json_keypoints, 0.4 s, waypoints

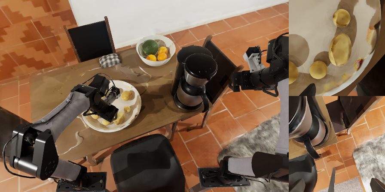R 274 -353 310, 48 0 -88, 1 -100 0, 92. L 271 187 106, 15 -20 -97, -53 -84 9, 59. Camera -127 29 848, 56 -1 -83, -3 -100 -1
{"right": {"points": [216.3, -353.6, 414.7, 273.8, -297.3, 309.5, 274.9, -409.3, 309.8]}, "left": {"points": [252.9, 211.8, 221.7, 249.9, 154.3, 109.3, 291.7, 220.5, 101.9]}}

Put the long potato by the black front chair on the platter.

{"right": {"points": [216.3, -353.6, 414.8, 273.9, -297.3, 309.7, 275.0, -409.3, 310.0]}, "left": {"points": [252.7, 238.4, 279.4, 266.8, 175.3, 163.8, 297.9, 282.9, 163.2]}}
